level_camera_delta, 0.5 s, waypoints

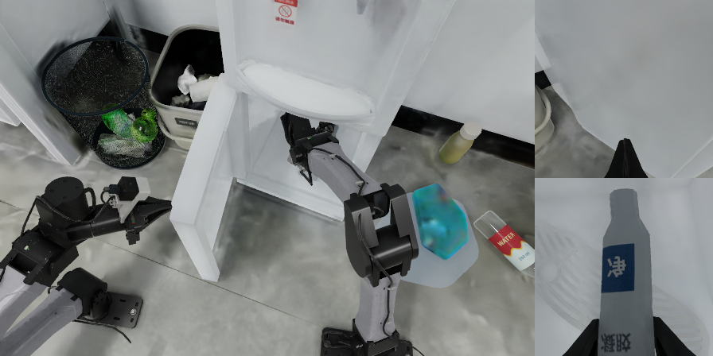R 137 868 520, 27 84 47, 88 -2 -47, 48. L -184 700 309, 91 25 34, 35 0 -94, 0. Camera 939, 1 88 47, 100 -1 0

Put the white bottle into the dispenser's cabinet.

R499504500499500500520 L500500500500500500500
